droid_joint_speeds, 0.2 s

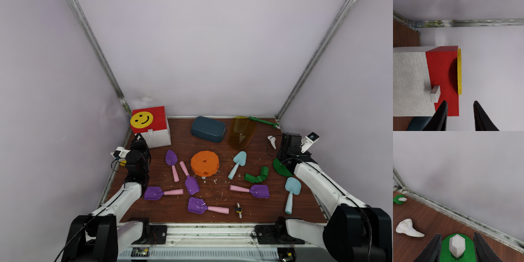R joints -3 75 48 -12 51 33, 328 -458 197, 41 -81 -42, -89 -46 1, 37. L joints 0 69 25 44 -17 -89, 381 352 236, 96 29 0, 0 -1 100, 36. Camera -49 63 800, 64 1 -77, 0 -100 -1

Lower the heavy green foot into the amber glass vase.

[0.00, 0.00, 0.00, -0.01, -0.02, -0.02, 1.00, 0.00, 0.00, 0.00, 0.00, 0.00, 0.00, 0.61]
